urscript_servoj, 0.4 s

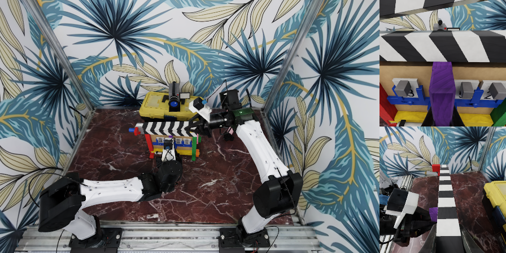R joints 15 93 95 -52 -62 -43, 331 -66 342, 7 93 -36, 99 -9 -6, 24. L joints -65 93 53 20 -63 -18, 307 4 226, 99 -2 -17, -2 -100 0, 15. Camera -109 -63 898, 62 -1 -79, 0 -100 2
servoj([0.2550, 1.6256, 1.6643, -0.9009, -1.0761, -0.7545]) # right
rq_move(187) # right
servoj([-1.1305, 1.6168, 0.9201, 0.3506, -1.0947, -0.3147]) # left
rq_move(211) # left

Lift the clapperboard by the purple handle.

servoj([0.2287, 1.5996, 1.5152, -0.7805, -1.1143, -0.8236]) # right
rq_move(204) # right
servoj([-1.1329, 1.6157, 0.9199, 0.3398, -1.0853, -0.3184]) # left
rq_move(255) # left
